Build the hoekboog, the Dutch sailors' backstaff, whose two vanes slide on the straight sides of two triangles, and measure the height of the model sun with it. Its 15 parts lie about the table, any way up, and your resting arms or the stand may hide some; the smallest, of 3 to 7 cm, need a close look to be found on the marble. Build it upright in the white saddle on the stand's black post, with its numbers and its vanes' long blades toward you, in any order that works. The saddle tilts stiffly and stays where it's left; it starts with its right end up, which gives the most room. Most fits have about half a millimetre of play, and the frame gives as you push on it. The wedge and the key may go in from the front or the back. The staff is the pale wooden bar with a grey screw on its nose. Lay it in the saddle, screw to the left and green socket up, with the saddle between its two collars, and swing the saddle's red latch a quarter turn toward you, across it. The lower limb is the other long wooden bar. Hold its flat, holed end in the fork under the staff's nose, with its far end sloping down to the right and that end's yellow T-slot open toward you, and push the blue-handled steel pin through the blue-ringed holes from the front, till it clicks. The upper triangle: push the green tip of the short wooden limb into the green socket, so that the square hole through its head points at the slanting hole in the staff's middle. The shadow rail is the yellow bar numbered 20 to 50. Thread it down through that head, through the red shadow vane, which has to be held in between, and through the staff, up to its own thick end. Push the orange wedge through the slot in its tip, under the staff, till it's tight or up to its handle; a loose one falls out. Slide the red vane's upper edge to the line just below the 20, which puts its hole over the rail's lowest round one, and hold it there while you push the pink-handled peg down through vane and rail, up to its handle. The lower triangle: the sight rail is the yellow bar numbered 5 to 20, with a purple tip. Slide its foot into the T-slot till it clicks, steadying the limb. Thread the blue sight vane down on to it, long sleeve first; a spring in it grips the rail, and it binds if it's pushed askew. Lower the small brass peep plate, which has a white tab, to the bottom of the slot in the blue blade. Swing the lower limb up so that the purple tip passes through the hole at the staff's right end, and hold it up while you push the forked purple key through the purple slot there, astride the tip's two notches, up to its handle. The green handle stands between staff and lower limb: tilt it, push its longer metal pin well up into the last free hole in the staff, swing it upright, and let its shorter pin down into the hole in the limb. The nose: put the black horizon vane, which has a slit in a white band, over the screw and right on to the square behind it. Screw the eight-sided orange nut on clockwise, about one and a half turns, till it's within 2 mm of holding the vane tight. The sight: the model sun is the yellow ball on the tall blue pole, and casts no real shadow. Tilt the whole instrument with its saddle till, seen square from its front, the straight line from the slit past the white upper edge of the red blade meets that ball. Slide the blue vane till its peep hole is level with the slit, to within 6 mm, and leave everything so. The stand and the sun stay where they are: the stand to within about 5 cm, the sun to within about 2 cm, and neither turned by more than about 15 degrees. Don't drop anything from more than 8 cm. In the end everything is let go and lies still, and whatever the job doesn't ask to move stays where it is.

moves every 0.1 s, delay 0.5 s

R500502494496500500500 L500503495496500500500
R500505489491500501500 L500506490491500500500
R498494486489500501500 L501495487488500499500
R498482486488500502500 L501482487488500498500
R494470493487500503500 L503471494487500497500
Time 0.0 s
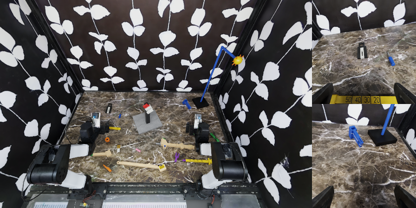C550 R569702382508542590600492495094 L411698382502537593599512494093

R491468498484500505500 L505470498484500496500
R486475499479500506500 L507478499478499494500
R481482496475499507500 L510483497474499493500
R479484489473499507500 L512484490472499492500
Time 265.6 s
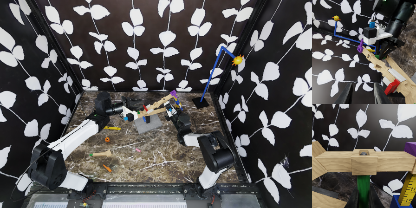C550 R518666395459493591585461535015 L482643373593511536502594467033

R502505500
R502505500
R502505500
R502505500
R501504500
R501504500
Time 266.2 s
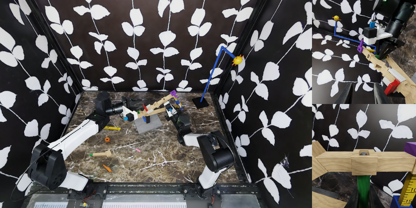C550 R518666395459493591585461535015 L482643373593511536502594467033

R501504500
R501504500
R501504501
R501503500
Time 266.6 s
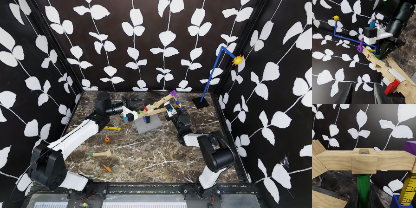C550 R518667395459493591585461536015 L482643373593511536502594467033

R501503501
R501503501
R501503501
R501503500
R501503501
R501503501
R500502501
R500502501
R500502500
hold
R501502501
R501503501
R501504501
R501504501
R501504500
R500500499
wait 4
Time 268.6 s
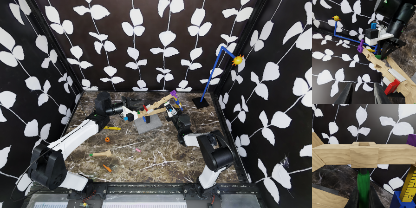C550 R519668395460495591585462536015 L482643373593511536502594467033

hold
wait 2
R500502500499500500490
R500503500
R500503500498500500519
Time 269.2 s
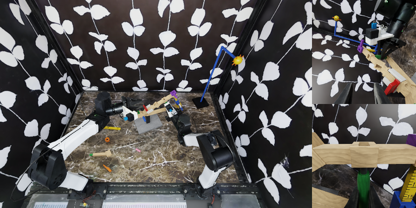C550 R519668395460494591585462535015 L482643373593511536502594467033

R500503500498500500519
R500503500498500500515
R501493501
R501486502504501502500
R501487502504501502500
R501487502504501502500
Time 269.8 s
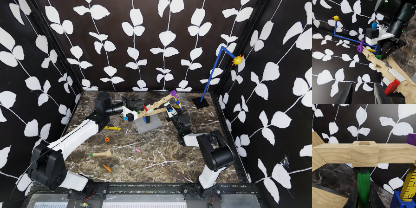C550 R519670395459496591585462536025 L482643373593511536502594467033

R501487502504501501500
R501487502504501501500
R501487502504501501500
R500488501503501501500
R500490500
R500493500
R500494499
R500495500
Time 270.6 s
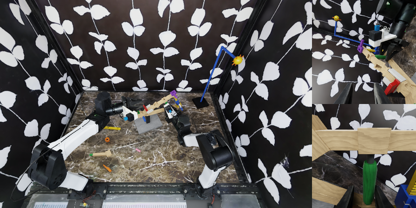C550 R519672395459499591585462538033 L482643373593511536502594467033

R500497499
hold
hold
hold
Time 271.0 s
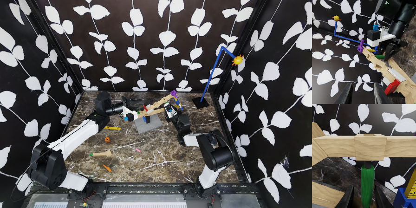C550 R519671395459497591585462537033 L482643373593511536502594467033

hold
hold
hold
R502501497 L492509499497499503500
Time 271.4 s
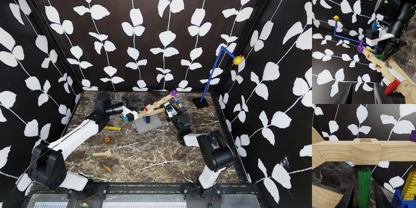C550 R519669395460496591585462536033 L482643373593511536502594467033

R504501495 L485517497493499506500
R506503485499499501500 L469528494488497510505
R508507476497498501500 L454534490485495512505
R508512466493492503500 L441535481482493513500
R506512461490486506500 L437539472480493513500
R503512457485478510500 L436544465476491513500
R502515455480473513500 L436549461474490513500
R507511453479470515500 L441558461471487514500
R513508450478470515500 L444564463469484515500
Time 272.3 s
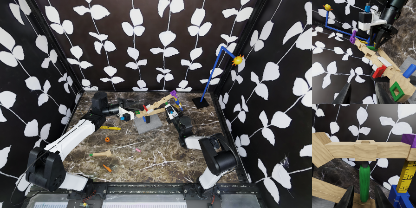C550 R520668390459495591585462536033 L473649374589522540497591458037

R524501453482475514500 L449573463466482518500
R529496455485479512500 L450578463464481520500
R527501468488487508500 L452577455463482522500
R523506479490494506500 L453575448462484523500
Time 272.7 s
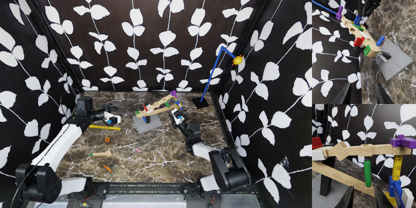C550 R524665379445495584581472551033 L452658369579540547494581441037

R510515489489496504500 L454569439461486522500
R502519493489496503500 L455564433461488522500
R499519497490496503500 L460553433464490519500
R500519498490497503500 L466544435466493516500
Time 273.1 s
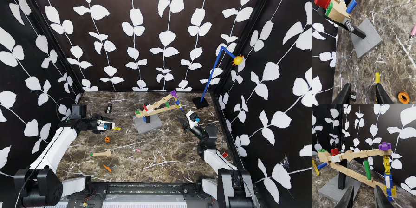C550 R537657367434491575575484564033 L436677361561566544496558419037

R501518499491498503500 L477531448474496511500
R501518499491499502500 L487522460481498506500
R501516500492499502500 L494513471487499502500
R500511500494499501500 L497508478491500500500
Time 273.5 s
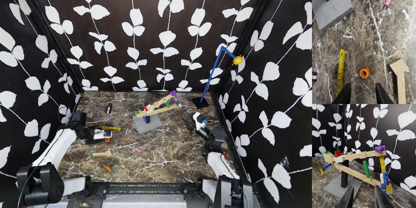C550 R541655364432491573573486567033 L423696347539588526501528404037

R500507501497499501500 L499506481492500499500
R500503500 L500505482492500499500
L501505482492500499500
R500497500 L501505482493500499500
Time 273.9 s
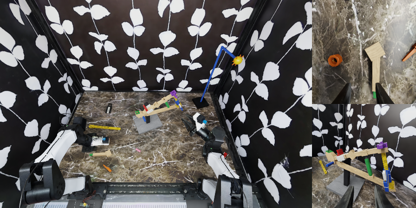C550 R540657363431493572572489568033 L416704337527596510505509401037

R500497500 L501505484494501499500
R500497500 L501503489496501499500
R500497500 L500500495
R500497500
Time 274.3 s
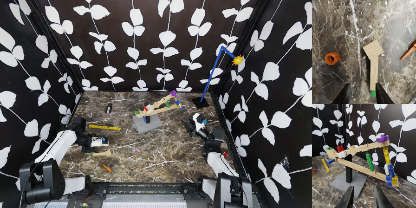C550 R541660363430495571572494570033 L415705336526596509505508400037

hold
hold
hold
hold
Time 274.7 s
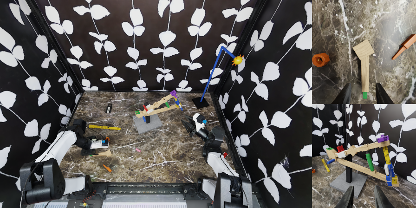C550 R541660363430495571572494570033 L416706332527596503505502400037

hold
L502505506503499499500
L503510510505499499500
L506518511505499498500
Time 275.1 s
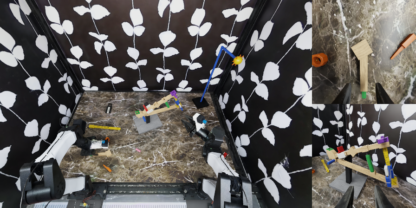C550 R541660363430495571572493570033 L416706332527596502505501400037

L509520512505499498500
L510520512505498497500
L511517510504499497500
L509513508503499497500
L509510507502499497500
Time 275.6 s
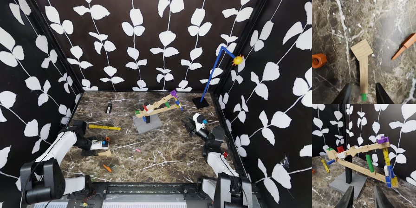C550 R541660363430495571572493570033 L416708332527596503505502400037

L509509506
L508507505
L508506503500499498500
L508506501499500498500
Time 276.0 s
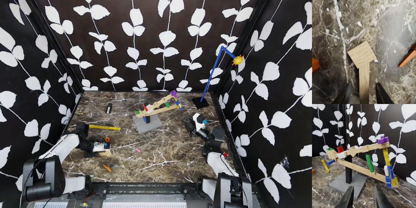C550 R541660363430495571572493570033 L417714332527596505505504400037

L508507498498500498500
L507506499
L506503500
L506501503
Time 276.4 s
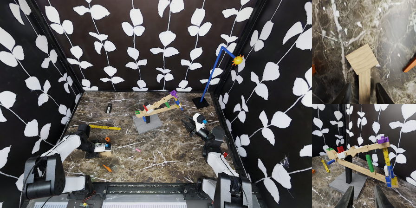C550 R541660363430495571572493570033 L417717332527596505505504400037

L505501503
L505501503
L505501503
L505501502
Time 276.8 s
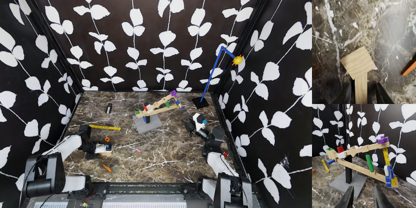C550 R541660363430495571572493570033 L418719331528596503505502400037

L504501502
L502501501
hold
hold
hold
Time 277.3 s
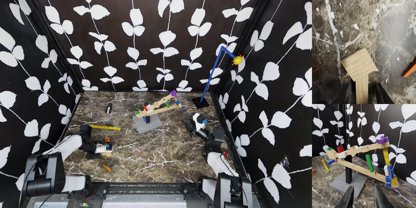C550 R541660363430495571572493570033 L419719332528596503505502400037

L500500499500500500463
L500500499500500500463
L500500500500500500484
L500500500500500500486
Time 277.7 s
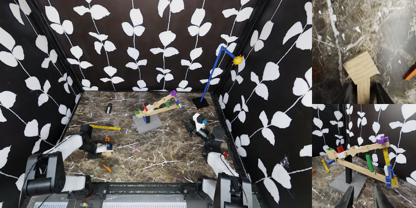C550 R541660363430495571572493570033 L420719332529596504505502400037

L500500500500500500486
L500500500500500500486
hold
hold
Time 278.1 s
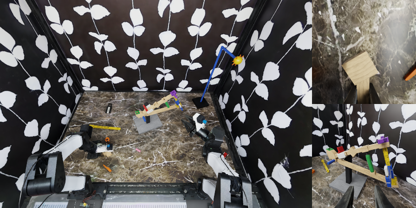C550 R541660363430495571572493570033 L420719332529596504505502400015

hold
L499500500
R492497496501498500506 L500496495498500500490
R484493493502495501506 L501492491496500499490
R466486485505489501508 L503480491496500498490
R451479477507483502505 L505468493497499496490
R439471471510479502500 L513451506503498491490
R435466469513478503500 L521441513508496486490
R432465468513477504500 L531431517512496479490
R432467468513477504500 L538424518514496473490
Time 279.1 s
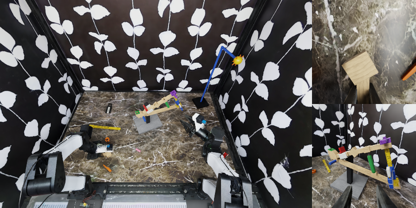C550 R538659362428494569569493572039 L420719331530596501505500400015

R432470470511477504500 L542417514515498470490
R433471470511477504500 L543413510516500469490
R433471470511477504500 L541411501515502469490
R434472469511477504500 L539410494515504470490
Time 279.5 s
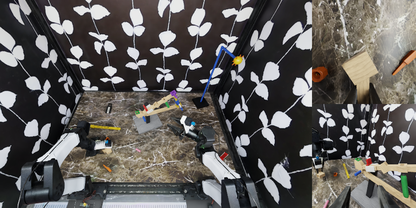C550 R517652352412488546547486587042 L423706333537593507508504400015

R439475471510479504500 L535412487514505472490
R445478473509480503500 L532415482513507473490
R460484480507485502500 L527421480512507476490
R472489486505490502500 L524427480511506478490
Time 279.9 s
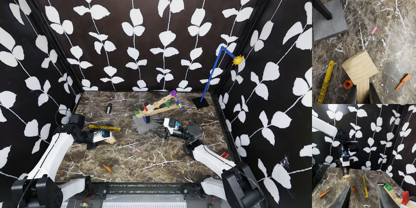C550 R492643341403483515519478596042 L434683339559577523513519403015

R486496492503495501500 L524435483509506481490
R493501495 L524440486508505483490
R497502496 L526443490508505484490
R497502497 L526446492507505485490
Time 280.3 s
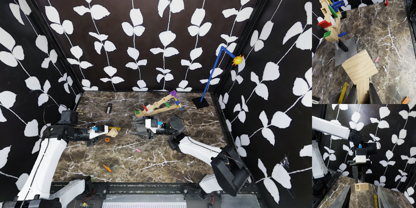C550 R472635333403479489496469595042 L443659336578556530515529406015

R497502497 L525447490506506486490
R497502497 L523448488506506486490
R498502498 L518457488507505489490
R499501499 L513466487508505492490
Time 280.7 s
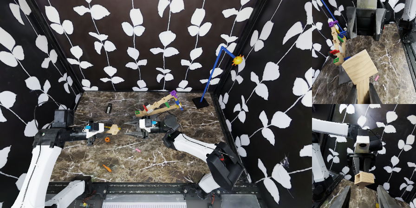C550 R467633331404478483491466594042 L451642331588539528515532407015

L506475493507502495490
L502481498507501497490
L500484500507500498490
L500484500507500498490
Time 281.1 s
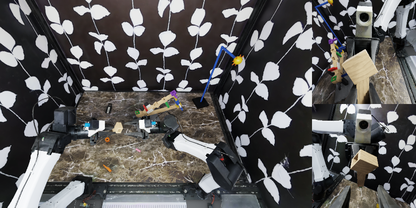C550 R467633330404478482491466594042 L459632327594528521512530405015

L500484499508500498490
L500484499508500498490
L500486500507500498490
L500490500505500499490
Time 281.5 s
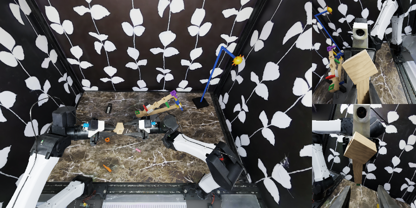C550 R466633330404478482490466593043 L461628324595524518510530405015

L500495499
L500498499
hold
hold
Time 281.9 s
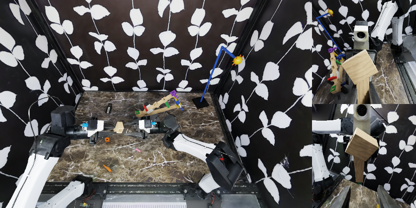C550 R467633330404478482491466593043 L461626324596523519510533406015

hold
hold
hold
hold
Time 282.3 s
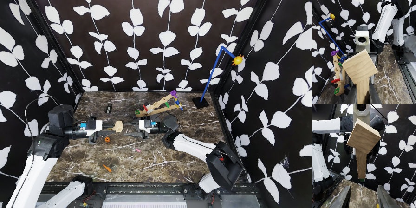C550 R467633330404478482491466593043 L461624324596521519511536407015

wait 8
R501503501499501499500
R502505502498502498500
R501504501498503497500
R500503501498504497500
R494498499499504498500
R489493497500503499500
R484490496
R484487499501503501500
R487489502501503501500
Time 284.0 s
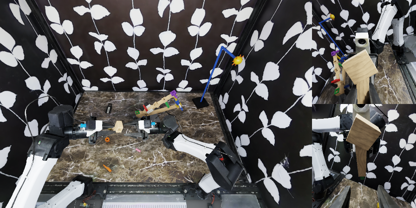C550 R466634330404480483491467594043 L461624324596521519511536407015

R488495504
R489496504
R489495503
R490493502
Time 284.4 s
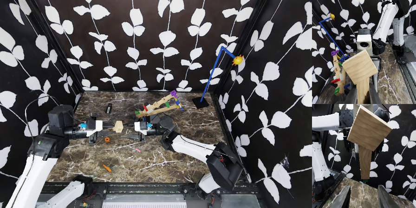C550 R462634328403481484491467594043 L461624324596521519511536407015

R492494503
R493494502500501501500
R492493501
R494493501500500501500
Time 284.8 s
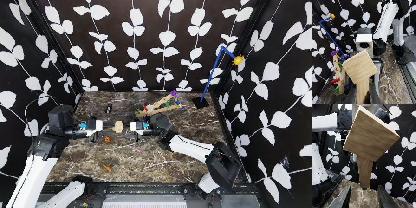C550 R459633327403481484491467594043 L461624324596521519511536407015

R496492501
R498494503
R499494503
R499494503
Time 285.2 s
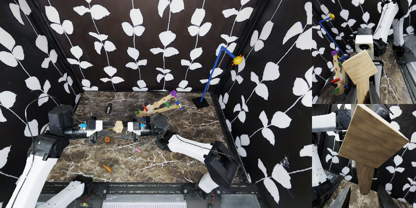C550 R456633327403481485492467594043 L461624324596521519511536407015

R499494502
R499495502
R499499502
hold
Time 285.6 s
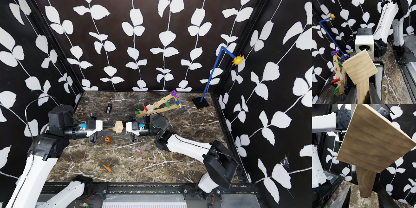C550 R455632327403481484491467594043 L461624324596521519511536407015

hold
hold
R500500500500500500460
R500499500500500500460
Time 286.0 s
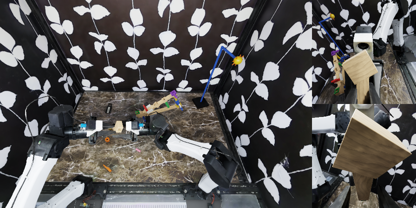C550 R455631327403480484492466594043 L461624324596521519511536407015

R500499500500500500481
R500499501500500500486
R500499501500500500486
R500499501500500500486
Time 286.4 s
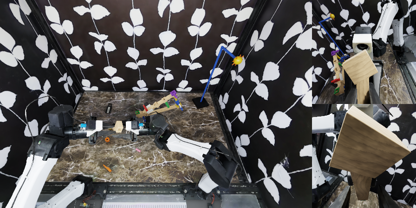C550 R455631327403480485492467594031 L461624324596521519511536407015

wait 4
L499500500
hold
L499500500500500500519
L499500499500500500519
L499499499500500500516
R501501499
R501502498
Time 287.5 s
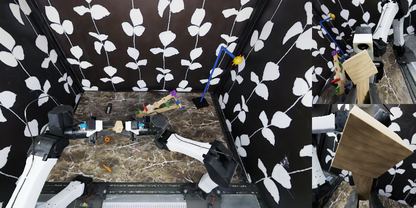C550 R455631327403481484491467594015 L461624324596521520511536408015

R501502498 L500498500
R501502499 L500498500
R501502499 L500498500
R501502499 L500498500
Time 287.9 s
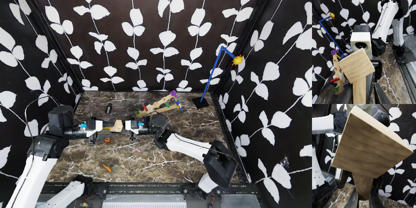C550 R455630327403480484492467594015 L461625324596522519511535407033

R501502498 L500498501
R501502499
R501502499
L500498500
L500498500
R501499499
R501498499
R501498499
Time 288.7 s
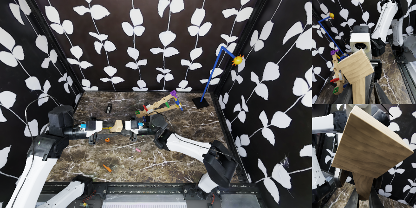C550 R455631327403481484491467594015 L461625324596522519511535407033

R501498499
R501498499
R501498499
R501498499
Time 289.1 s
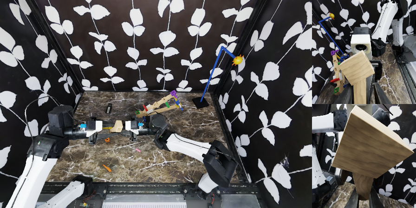C550 R455632327403481485491468594015 L461624324596522519511536407033

hold
R500499498
R500499498
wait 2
L497502496499502500500
L495504491499504500500
L489503488498504500500
L486503486497504500500
L488504487496504500500
L490505489495504499500
L491505491495503499500
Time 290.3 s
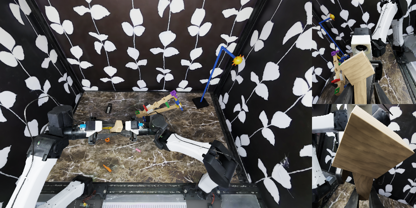C550 R455631327403481484491467594015 L461624323596521519510537408033

L491502493495502499500
L494501493496502499500
L496502494496501498500
L497502497496500498500
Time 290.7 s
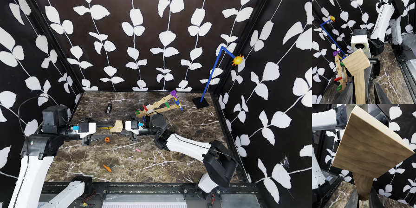C550 R455631327403481484491467594015 L457623322596521519509539409033

L496500500496499498500
L497499501496499498500
L498499501496500498500
L499501499495500498500
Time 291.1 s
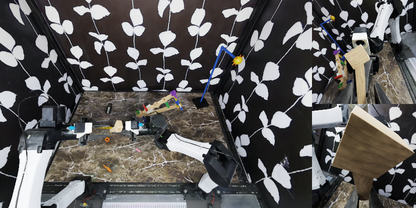C550 R455631327403480484491467594015 L454622322596522519509540409033

L499502498495500498500
L500502498495500498500
L500502497495501498500
L500502498495501498500
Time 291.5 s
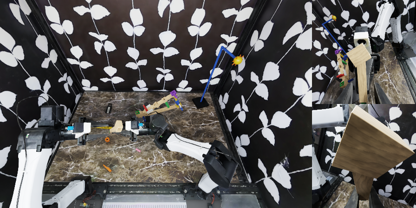C550 R455631327403480484491467594015 L453622322595522521510541409033

L500502498496501498500
L500501499497500499500
hold
hold
